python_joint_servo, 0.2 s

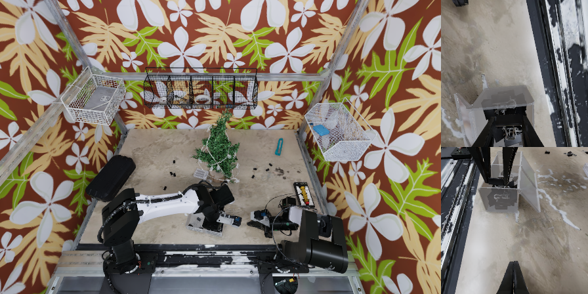R joints -14 78 17 -38 -61 -101, 143 -185 38, 12 87 -48, 99 -14 0, 0. L joints -64 105 74 -48 10 40, 133 -46 66, -9 -24 -97, -96 29 2, 25. Camera -116 -51 891, 64 0 -77, 0 -100 0
right.servo_j([-0.241, 1.364, 0.298, -0.667, -1.063, -1.767])
right.gripper.move(0.000)
left.servo_j([-1.116, 1.837, 1.297, -0.845, 0.178, 0.696])
left.gripper.move(0.025)

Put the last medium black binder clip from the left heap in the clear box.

left.servo_j([-1.101, 1.842, 1.276, -0.824, 0.173, 0.702])
left.gripper.move(0.012)
